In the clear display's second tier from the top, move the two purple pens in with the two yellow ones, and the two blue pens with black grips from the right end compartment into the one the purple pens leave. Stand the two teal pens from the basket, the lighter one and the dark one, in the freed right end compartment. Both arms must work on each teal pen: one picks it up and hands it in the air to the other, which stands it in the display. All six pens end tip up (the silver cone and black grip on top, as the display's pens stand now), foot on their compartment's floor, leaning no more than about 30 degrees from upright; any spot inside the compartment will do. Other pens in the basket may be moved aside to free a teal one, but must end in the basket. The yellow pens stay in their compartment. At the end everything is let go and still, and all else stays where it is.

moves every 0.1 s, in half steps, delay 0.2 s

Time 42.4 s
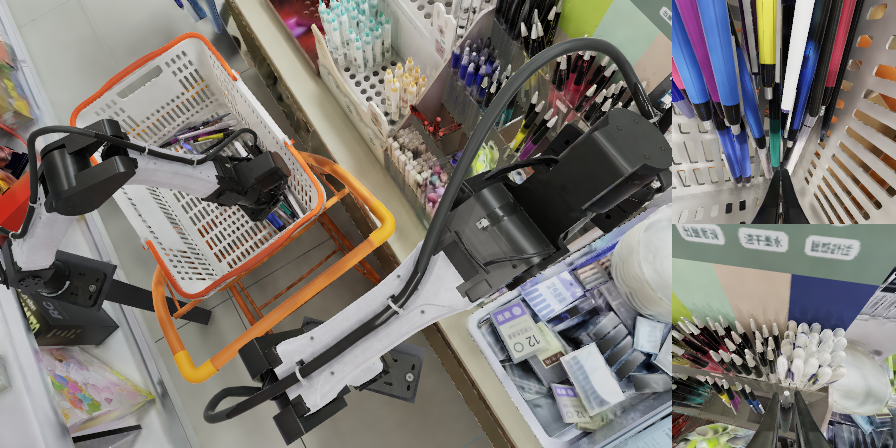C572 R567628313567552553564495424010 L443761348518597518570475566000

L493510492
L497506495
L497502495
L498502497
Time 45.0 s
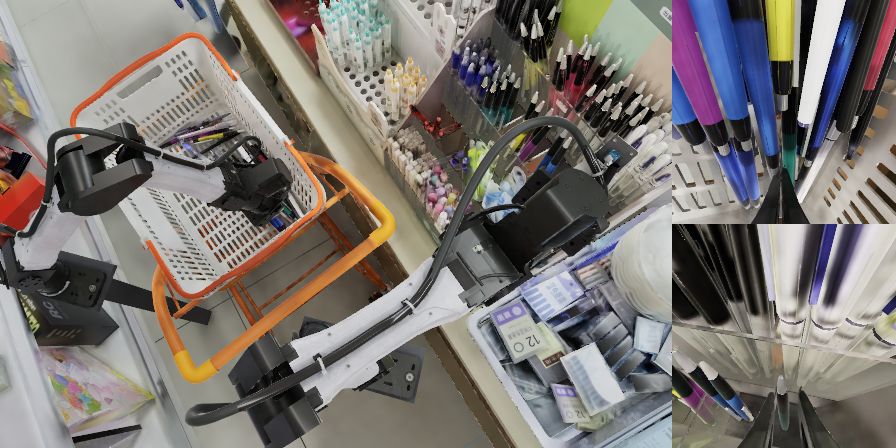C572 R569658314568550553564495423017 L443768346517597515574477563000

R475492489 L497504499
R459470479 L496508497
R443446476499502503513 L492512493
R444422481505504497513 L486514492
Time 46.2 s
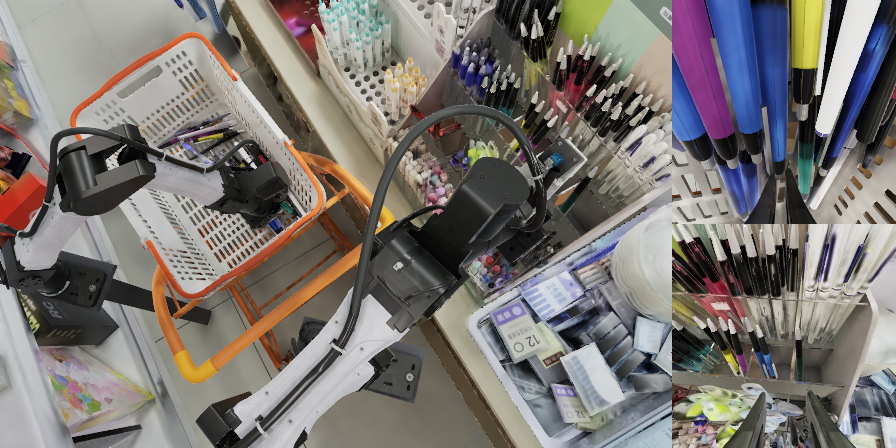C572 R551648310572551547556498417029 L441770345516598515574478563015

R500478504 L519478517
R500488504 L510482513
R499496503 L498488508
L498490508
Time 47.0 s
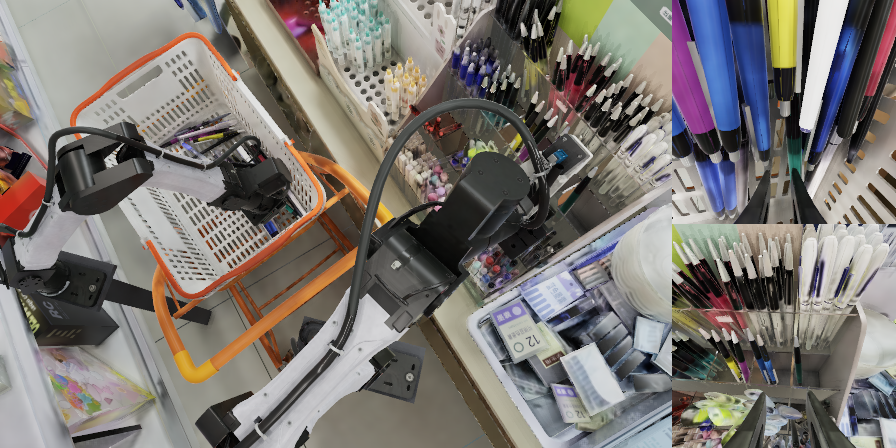C572 R552645310573549547555499416029 L442769347517597515574477563015

L505488502
L505490502
L505490502
L503494501
hold
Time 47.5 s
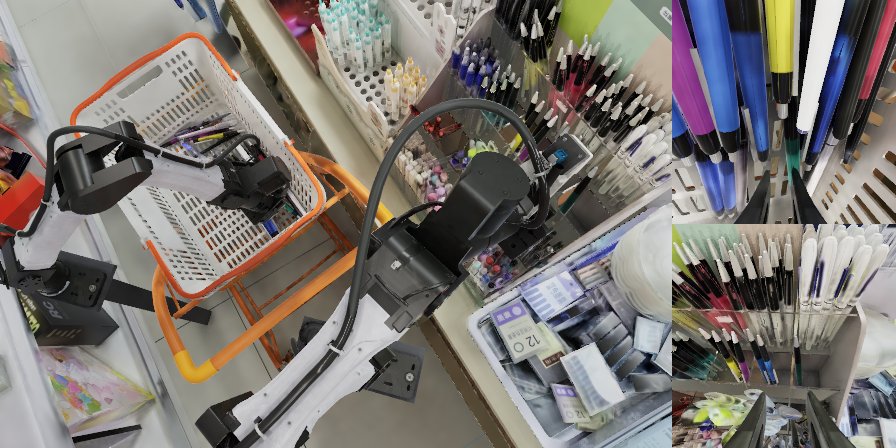C572 R552645310573549547555499416029 L443768348518597516574476563015

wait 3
L506502494
L514502492
L521502493
L527504492
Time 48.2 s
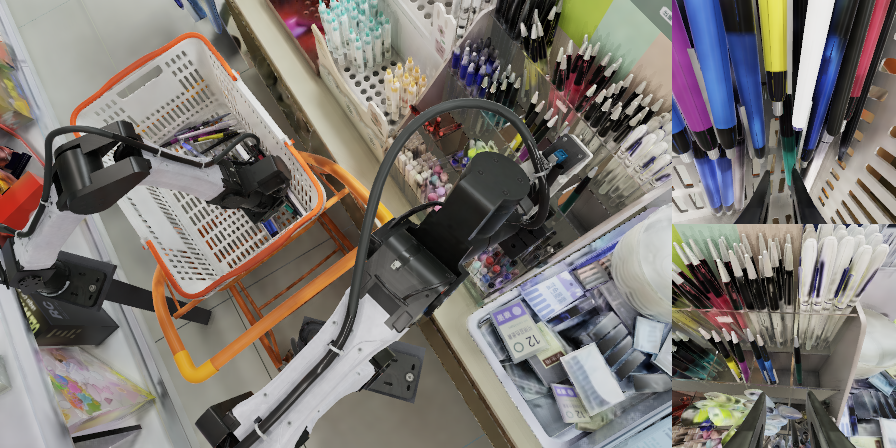C572 R552645310573549547555499416029 L443767348517597516574477563015

L521510488
L509516488
L499520489
L495522491
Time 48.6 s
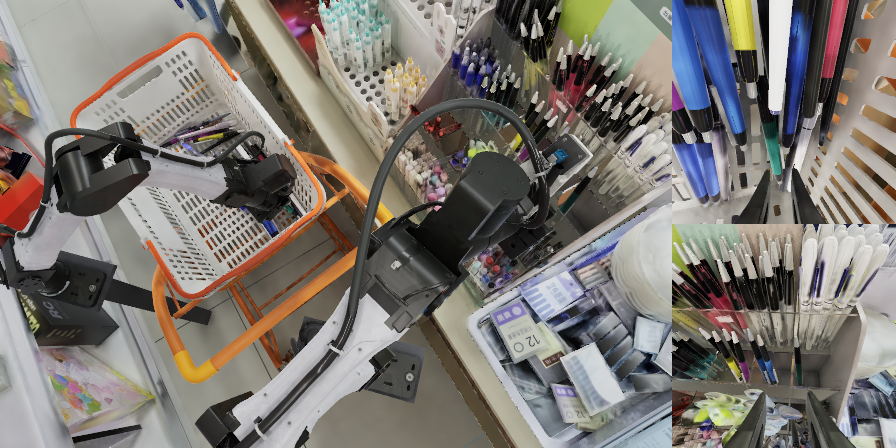C572 R552645310573549547555499416029 L447765348519597517574474562015

L495526491
L498532492
L495536491496498505500
L492540490496498505500
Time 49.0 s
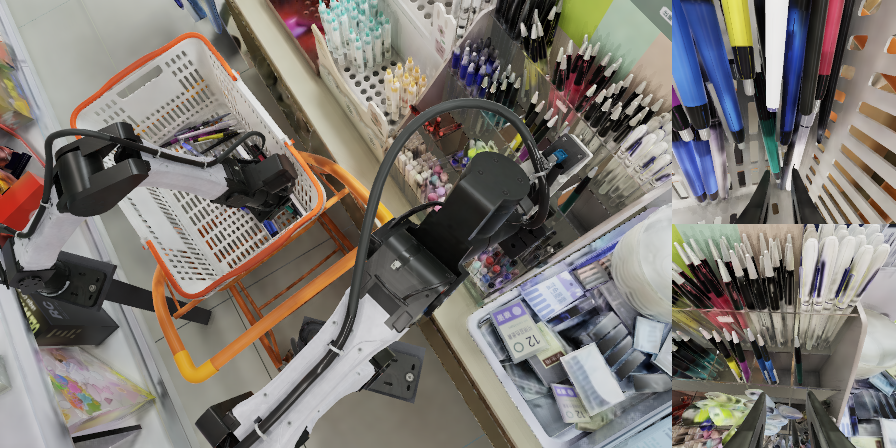C572 R552645310573549547555499416029 L447765348520596517574474562015

L490538490496498505500
L490534490496498505500
L489530488496498505500
L488528486
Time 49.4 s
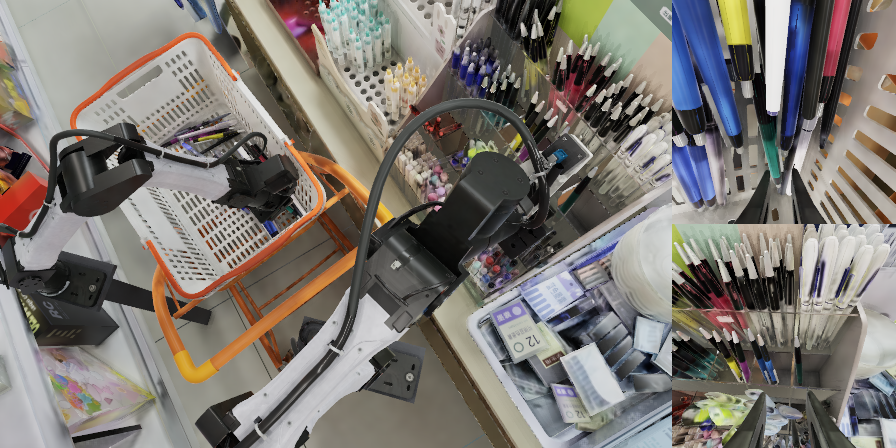C572 R552645310573549547555499416029 L447766348519597517574474562015

L487528484
L484530484
L484532484
L484534484
L482534485496500505500
L481534483496500505500
L481534483497500506500
L479536482495500507500
L479536482495500507500
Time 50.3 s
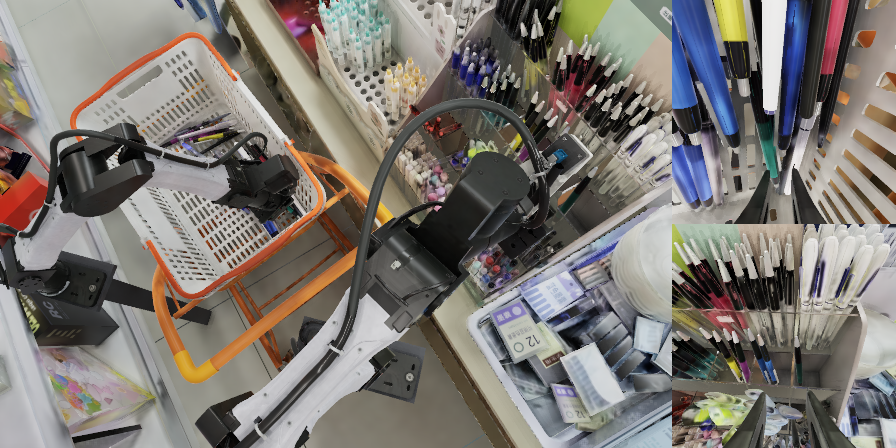C572 R552645310573549547555499416029 L448766348520596517573474563015

L481530486497500506500
L485520490
L492510493
L492510493
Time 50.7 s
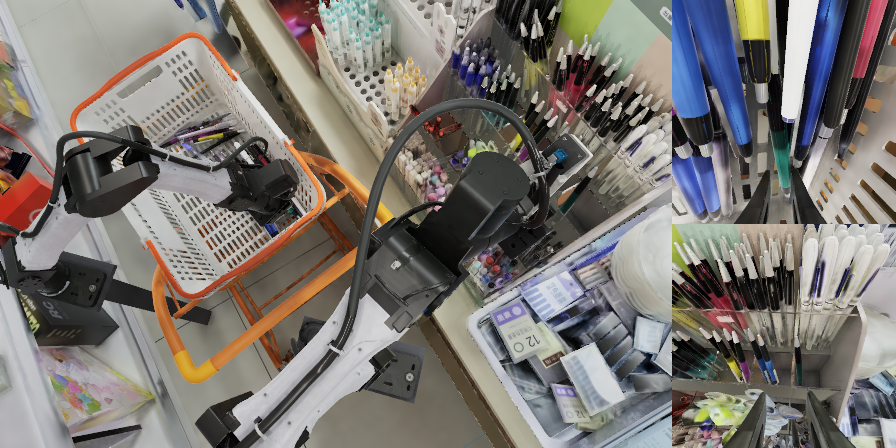C572 R552645310573549547555499416029 L446769347518597517574475563015

L492510493
L492510493
L490510494
L491508496
L491508496
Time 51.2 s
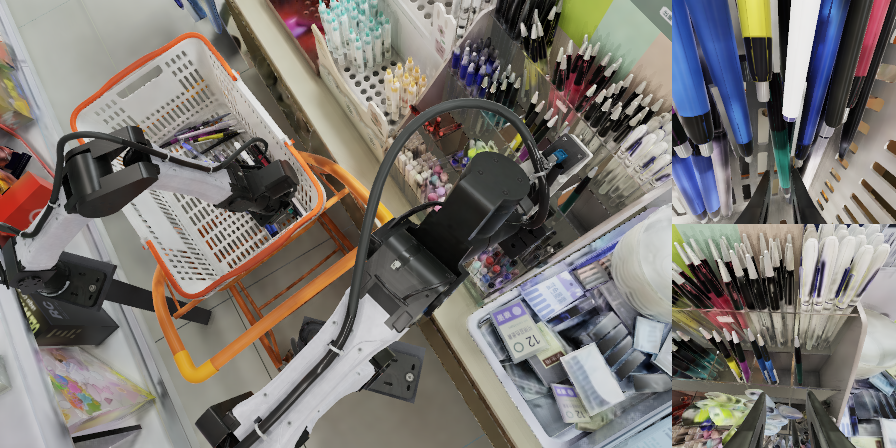C572 R552645310573549547555499416029 L446769347518597517574475563015

L490508494
L489508492
L488508491
L487506489
L487506489497500502495
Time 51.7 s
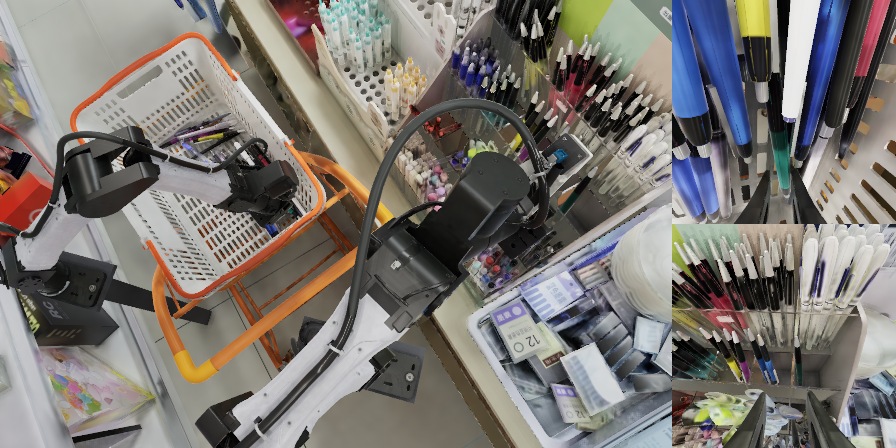C572 R552645310573549547555499416029 L447769347519597518573474563015

L487506489495500503495
L485504490496500505493
L493496495497500502494
L494496494497500502495
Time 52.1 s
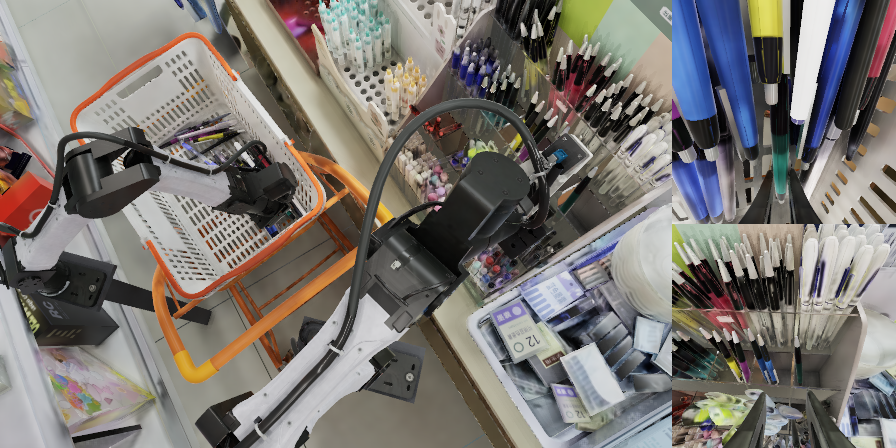C572 R552645310573549547555499416029 L446770346519597518573474563010

L493498495497500502495
L494496494497500502495
L492486490497500502504
L491476489
L491466484
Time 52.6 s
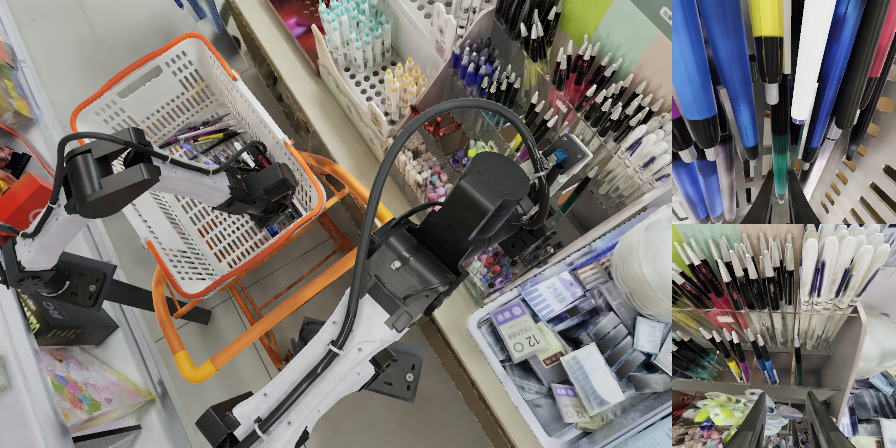C572 R552645310573549547555499416029 L446770346519597518573474563010

L496456489
L501432490
L510410494501500493500
L522388499505498488500
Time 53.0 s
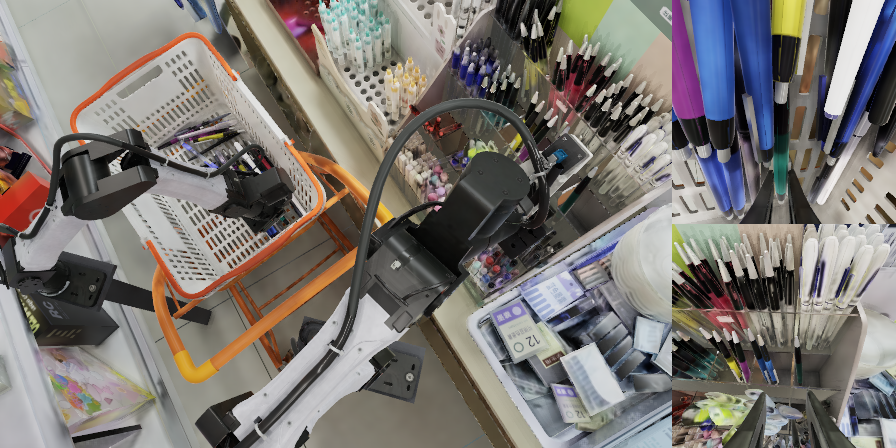C572 R552645310573549547555499416029 L440770342513598514575481563010

L540370505507498480500
L547388510507498480500
L544416517507498480500
L537440518507498484500
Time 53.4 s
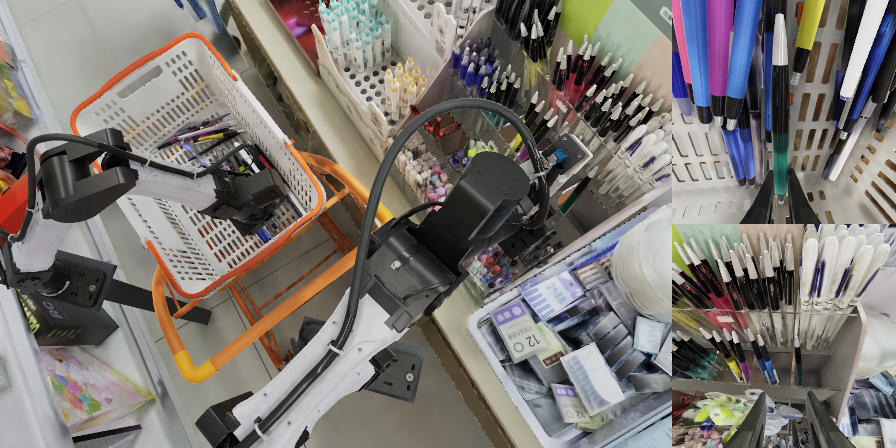C572 R552645310573549547555499416029 L438761339511598513576483563010

L535446517506498485500
L536446519506498485500
L537446518506498485500
L535448517506498485500
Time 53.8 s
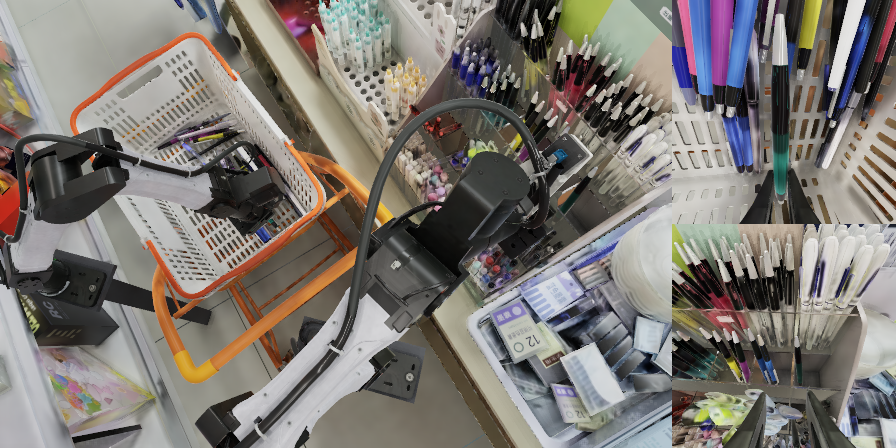C572 R552645310573549547555499416029 L438759339512598513575482563010

L531458515505498488500
L521474513504500491500
L514488508
L505496504
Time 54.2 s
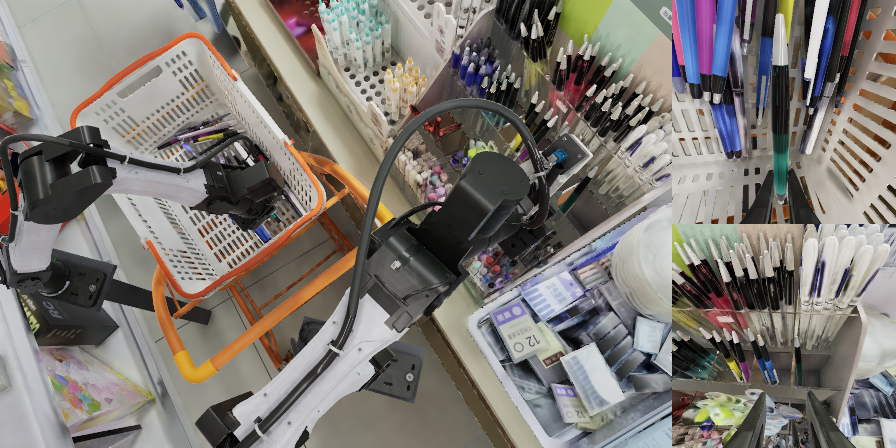C572 R552645310573549547555499416029 L442754340517597515574477563010

L504498503
L504498503
L504498503
hold
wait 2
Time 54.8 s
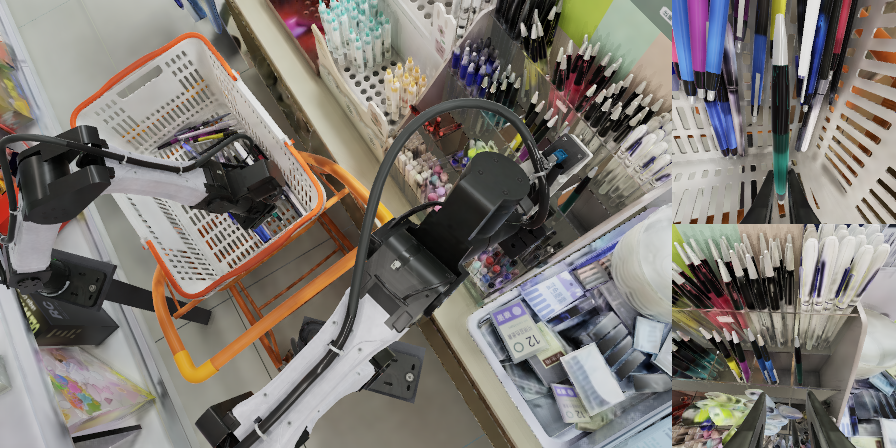C572 R552645310573549547555499416029 L442754340517597515574477563010

R454496512504480503500 L492466518504504500500
R408490524509458504500 L482434533510510497500
R371484531515440503500 L479404544513514495500
R354490533515432503500 L465400544515516498500
R354518533512428505500 L461414529530536500500
R360538532508428507500 L463426516545554498500
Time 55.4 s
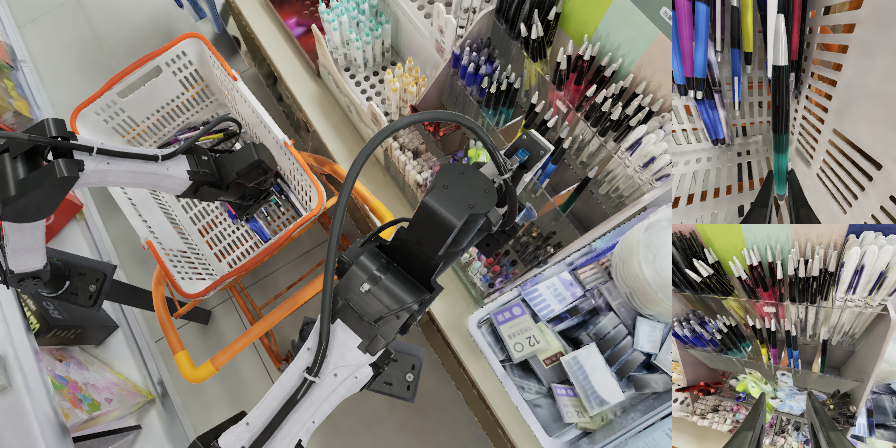C572 R531639313556543571576506436029 L443735347526594522575466557010

R361548527507426508500 L471428505556568498500
R358548524508424507500 L475422500564574499500
R351546521510424506500 L482420496568576499500
R351544521512424505500 L486422492569578501500
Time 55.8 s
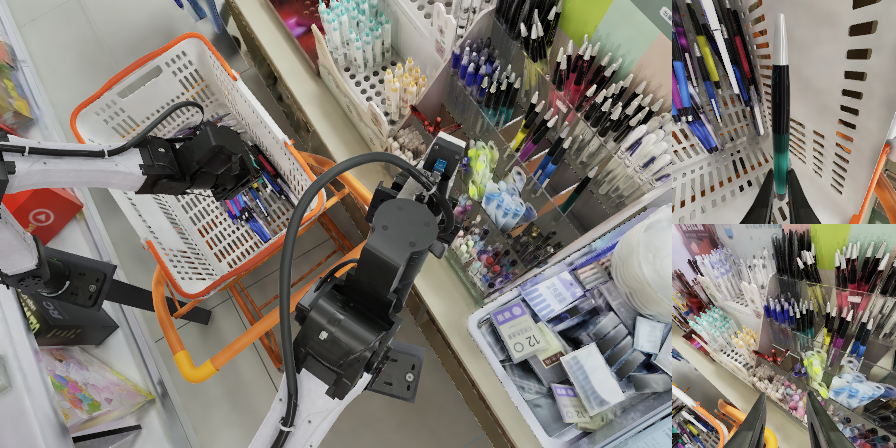C572 R509642315524538589595511470029 L442717350546580538581444520010

R374542524509436504500 L497432486571578504500
R396544528506448503500 L505442481571580504500
R436546540500470504500 L524448473571582504500
R467546548497488504500 L538448465570582502500
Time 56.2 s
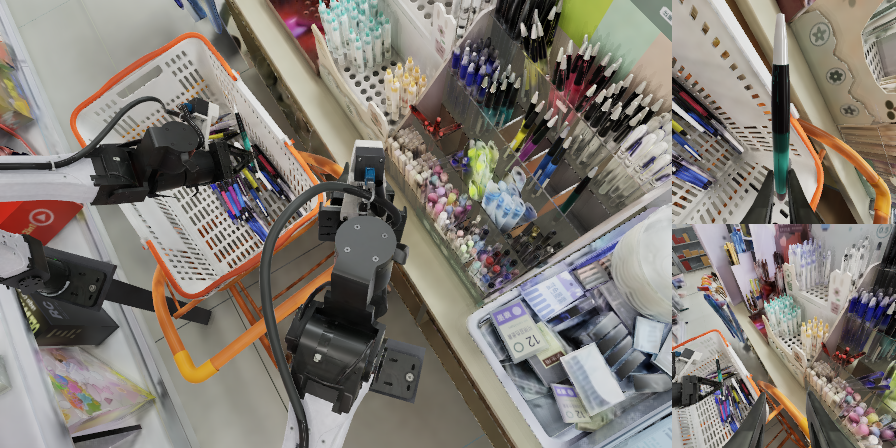C572 R490645318493531595599511503029 L444700350566560545574438475010

R491542537493500504500 L564452458571582500500
R504544520489506504500 L583454452572582499500
R509532509492506502500 L605458446571582497500
R507526505494504501500 L625460444572584494500
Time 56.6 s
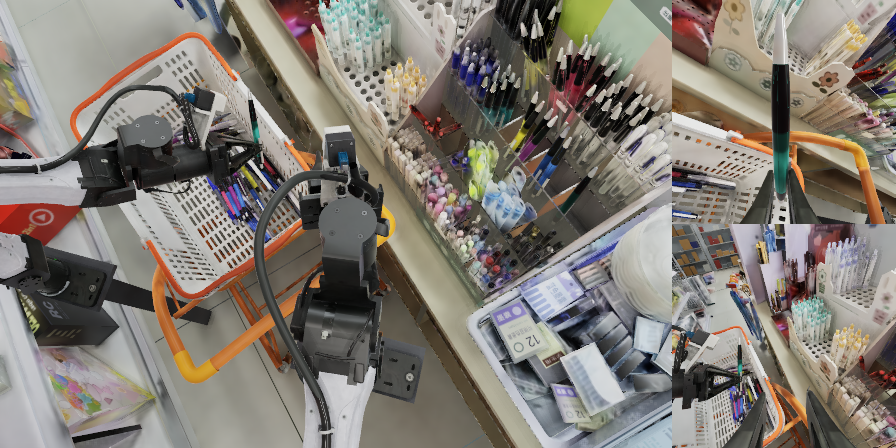C572 R485648323485530594599512512029 L454686346585540535552451430010

R507526505496504500500 L632464438573584491500
R507526505496504500500 L633464431573586491500
R506522503 L610474434560572492500
R504512503 L584486442547556494500
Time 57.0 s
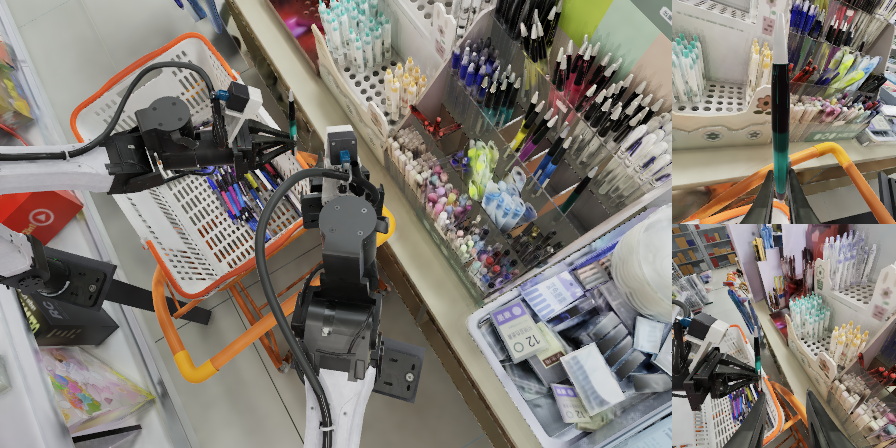C572 R485650324486531594599513510029 L474675342596524512518479404010

R503504501 L549510457528538501500
L526528469515524503500
L513536479507516505500
L512538484503512505500
